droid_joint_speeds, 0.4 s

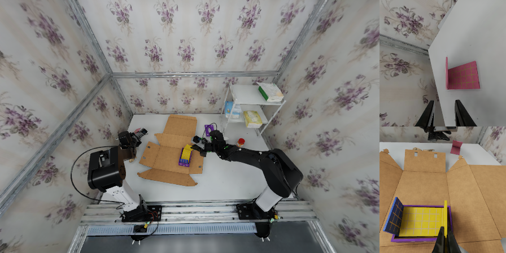R joints 33 102 54 15 -34 -27, 331 30 118, 28 85 -45, 96 -25 12, 3. L joints 19 105 46 34 5 64, 461 445 82, 88 20 -43, -27 -55 -79, 26. Camera -56 59 788, 64 -1 -77, -2 -100 1

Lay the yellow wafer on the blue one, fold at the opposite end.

[0.05, 0.11, 0.32, -0.51, 0.11, -0.11, 1.00, 0.00, 0.00, 0.00, 0.00, 0.00, 0.00, 0.72]
